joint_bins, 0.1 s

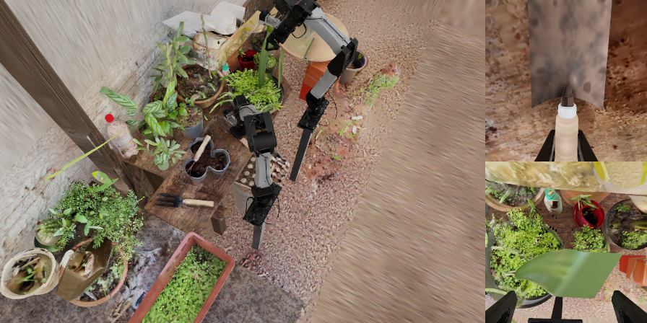R joints -12 76 97 -84 -7 -11, 273 -307 314, 47 3 -88, 2 -100 -2, 95. L joints -47 104 62 -40 -6 -27, 249 33 27, 17 -3 -98, -32 -95 -2, 22. Camera -176 762 1361, 23 -41 -88, -87 -49 0

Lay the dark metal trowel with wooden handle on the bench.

128 128 128 128 128 128 255 128 129 128 128 128 129 0
